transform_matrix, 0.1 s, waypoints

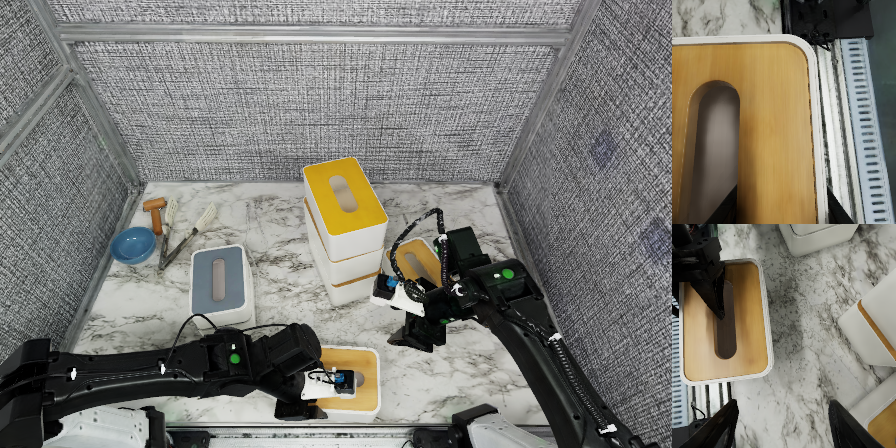R 172 -158 218, 10 60 -80, 98 -18 -2, 67. L 66 -23 116, -6 -56 -83, -100 9 1, 49. Camera -137 -43 881, 63 -1 -77, 0 -100 1
right matrix: 0.154 0.983 0.097 0.172 0.782 -0.182 0.596 -0.158 0.603 -0.016 -0.797 0.218; gripper: 0.067
left matrix: -0.069 -0.996 -0.056 0.066 -0.825 0.088 -0.558 -0.023 0.560 0.008 -0.828 0.116; gripper: 0.049

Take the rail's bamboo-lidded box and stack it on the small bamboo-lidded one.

right matrix: 0.151 0.984 0.098 0.172 0.783 -0.179 0.596 -0.158 0.604 -0.013 -0.797 0.218; gripper: 0.066
left matrix: -0.080 -0.995 -0.058 0.082 -0.790 0.099 -0.605 -0.033 0.608 -0.003 -0.794 0.140; gripper: 0.028
